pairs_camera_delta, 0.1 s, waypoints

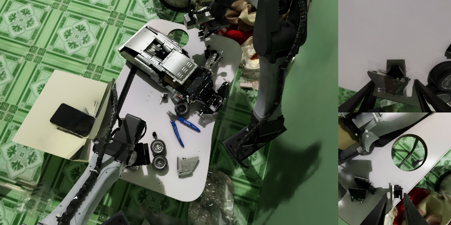R 126 -292 862, -31 38 87, -38 -89 25, 33. L -120 145 771, 0 23 97, 99 -16 3, 80. Camera 799, 0 -24 -97

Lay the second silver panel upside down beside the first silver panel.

R: position x=+0 y=-5 z=-18 rotation rx=+1.1 ry=-0.1 rz=-0.4 grip=+1 | L: position x=-3 y=+3 z=+2 rotation rx=-0.4 ry=-0.3 rz=-0.6 grip=+1
